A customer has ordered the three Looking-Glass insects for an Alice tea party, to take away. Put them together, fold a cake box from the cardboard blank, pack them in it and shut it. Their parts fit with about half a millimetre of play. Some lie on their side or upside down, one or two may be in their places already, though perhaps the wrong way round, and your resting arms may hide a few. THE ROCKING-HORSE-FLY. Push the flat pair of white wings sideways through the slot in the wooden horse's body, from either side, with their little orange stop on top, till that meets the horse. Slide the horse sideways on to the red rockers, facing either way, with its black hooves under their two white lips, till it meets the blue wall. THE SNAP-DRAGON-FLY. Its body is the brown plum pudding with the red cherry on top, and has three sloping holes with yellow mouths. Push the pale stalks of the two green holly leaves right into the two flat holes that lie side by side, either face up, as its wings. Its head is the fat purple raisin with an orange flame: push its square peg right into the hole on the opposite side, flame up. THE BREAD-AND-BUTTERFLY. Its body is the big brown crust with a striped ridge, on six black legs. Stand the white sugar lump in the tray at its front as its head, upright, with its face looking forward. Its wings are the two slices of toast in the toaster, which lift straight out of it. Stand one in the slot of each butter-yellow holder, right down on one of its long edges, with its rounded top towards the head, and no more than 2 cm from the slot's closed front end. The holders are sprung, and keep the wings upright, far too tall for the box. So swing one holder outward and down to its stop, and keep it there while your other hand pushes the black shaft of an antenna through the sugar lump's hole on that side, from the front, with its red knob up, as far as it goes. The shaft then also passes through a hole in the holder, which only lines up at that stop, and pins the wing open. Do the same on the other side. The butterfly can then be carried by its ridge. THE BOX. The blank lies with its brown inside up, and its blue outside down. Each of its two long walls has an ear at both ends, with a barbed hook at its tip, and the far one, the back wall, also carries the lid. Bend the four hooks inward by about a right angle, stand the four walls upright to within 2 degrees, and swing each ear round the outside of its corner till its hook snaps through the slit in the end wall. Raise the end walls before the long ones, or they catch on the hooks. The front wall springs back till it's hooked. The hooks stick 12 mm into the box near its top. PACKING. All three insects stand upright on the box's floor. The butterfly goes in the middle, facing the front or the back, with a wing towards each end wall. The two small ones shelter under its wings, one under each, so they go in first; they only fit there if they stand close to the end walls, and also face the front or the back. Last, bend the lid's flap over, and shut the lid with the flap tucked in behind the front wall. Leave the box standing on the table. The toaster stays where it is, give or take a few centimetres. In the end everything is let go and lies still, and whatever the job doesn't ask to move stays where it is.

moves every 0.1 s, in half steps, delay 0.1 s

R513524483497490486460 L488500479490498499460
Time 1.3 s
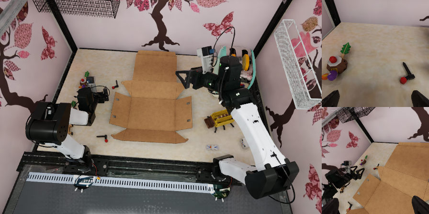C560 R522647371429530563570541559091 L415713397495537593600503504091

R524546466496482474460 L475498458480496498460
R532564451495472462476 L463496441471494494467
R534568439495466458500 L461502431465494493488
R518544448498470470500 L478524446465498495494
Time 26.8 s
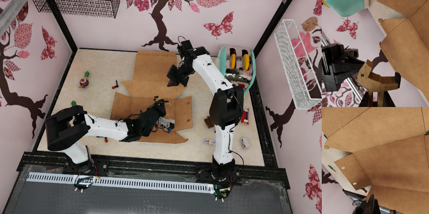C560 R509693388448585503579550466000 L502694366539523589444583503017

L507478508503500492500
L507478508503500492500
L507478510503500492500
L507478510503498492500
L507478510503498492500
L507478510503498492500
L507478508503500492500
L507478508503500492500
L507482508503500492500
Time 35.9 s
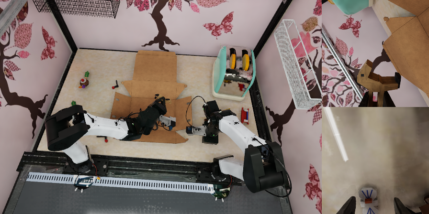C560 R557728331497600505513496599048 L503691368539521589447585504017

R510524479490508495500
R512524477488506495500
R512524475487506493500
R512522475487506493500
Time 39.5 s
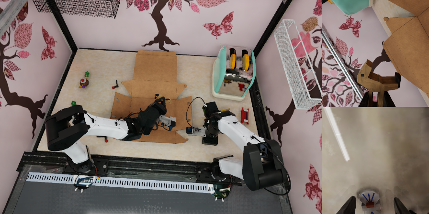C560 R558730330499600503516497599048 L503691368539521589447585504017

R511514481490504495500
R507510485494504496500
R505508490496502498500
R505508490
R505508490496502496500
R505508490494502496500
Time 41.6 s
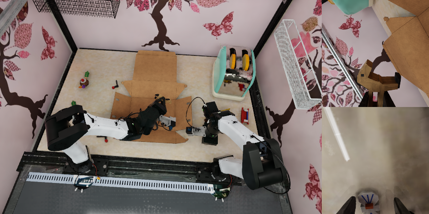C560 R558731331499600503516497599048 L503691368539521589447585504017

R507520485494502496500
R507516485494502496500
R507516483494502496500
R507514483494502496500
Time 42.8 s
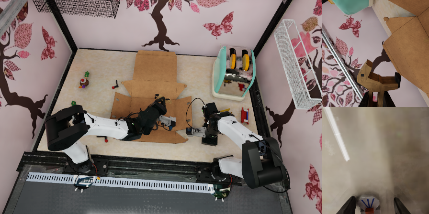C560 R558732330499600503516497599048 L503691368539521589447585504017

R505510488494502498500
R505508488494502498500
R505508488494500498500
R505510488494500498500
R505508488494500498500
R505508488494500498500
R505510488494502498500
R505508488494502498500
R505508488494500498500
R505512484492502497500
R506516479490502497500
R506514479490502497500
R508514479490500497500
R505512484492500497500
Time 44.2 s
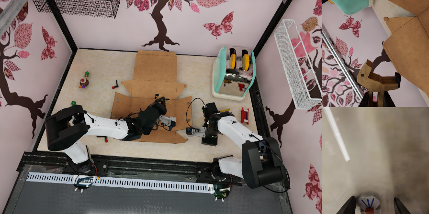C560 R558732330499600503517497599048 L503691368539521589447585504017

R505508488494500498500
R505508488
R505508488
R503508488
R505510488494500498500
R505508488
R503508488
R503508488
R505510488494500498500
R505508488
R505508488494500498500
R503508488
R503508488
R505508488
R505512484492500497500
R506514479492500497500
R506514479492500497500
R508514479492500497500
R507512483492500497500
R505508488494500498500
R505508488
R505508488
R503508488
R505510488
R505508488
R505508488494500498500
R503508488
R505510488494500498500
R505510488
R503508488
R505508488
R505510488494500498500
R503508488
R505512484492500497500
R506516479490500497500
R506516479490500497500
R508516479490500497500
R505512484494500496500
R503508488
R505508490
R505508490
R505508490
R505508488
R505508488
R505508490
R505508488
R505508488
R505508488
R505508490
R505508490
R505508488
R505508488
R503496492496500498500
R504484494
R502472496498500500500
R500460500500500500500
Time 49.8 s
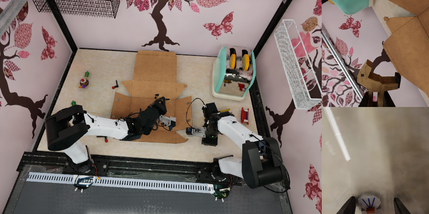C560 R558732330499600502517498599048 L503691368539521589447585504017

R497464508
R496474506
R500486502
R500488502
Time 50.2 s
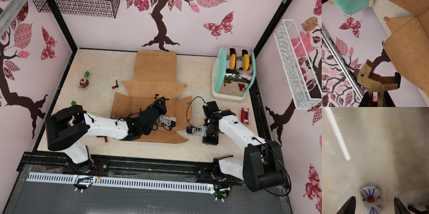C560 R558729330499600502517498599048 L503691368539521589447585504017

R498488504
R498488506
R498488506
R498488506
R498488506
R498488506
R498488506
R498488506
R499488508
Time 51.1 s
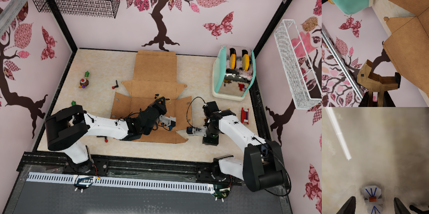C560 R559729329500600502517499599048 L503691368539521589447585504017

R499490508
R498492506
R498494502
R498494502
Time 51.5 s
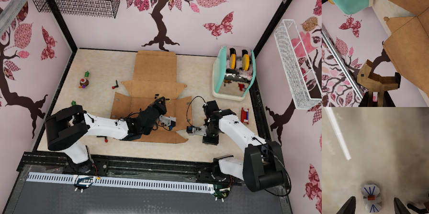C560 R558728330499600502517498599048 L503691368539521589447585504017

R498494504
R500496504
R498496504
R498496504
R498496504
R498496504
R498496504
R498496504
R500502502
R502508500
R502512498500500500500
R502518496498498498500
R503522492
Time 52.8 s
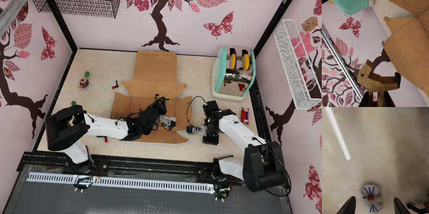C560 R558728330499600503517498599048 L503691368539521589447585504017

R505526490
R503522490
R503518492
R502514494
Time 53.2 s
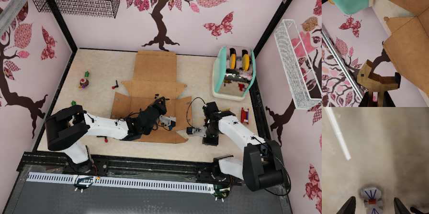C560 R559730329500600502517498599048 L503691368539521589447585504017

R502512494
R502512494
R504512494
R504512494
R501512492
R501512492
R501510492
R503512492
R503512492
R503510492
R503514490494498498500
R503518486492498499500
R503518486492498499500
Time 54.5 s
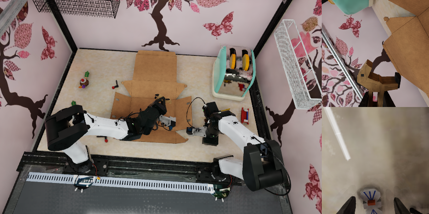C560 R559730330500600502517498599048 L503691368539521589447585504017

R503516488494498498500
R502510494
R500504496500498500500
R500504496
R502504498
R502506496
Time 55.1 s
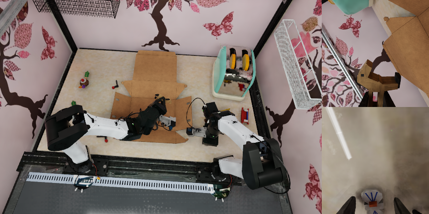C560 R559731329500600501517499599048 L503691368539521589447585504017

R502506496
R500506496
R502506496
R502506496
R502506496
R502506496
R500506496
R502506496
R502506496
R502506496
R502506496
R502506496
R502506496
R502506496
R502506496
R500504496
R500506498
R500510498
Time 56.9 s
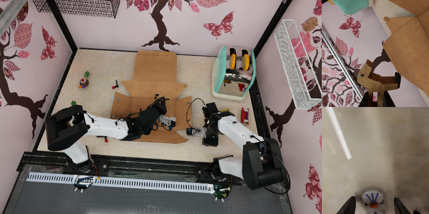C560 R559731329500600501516499599048 L503691368539521589447585504017

R500512498
R500514498
R500510500
R500508500
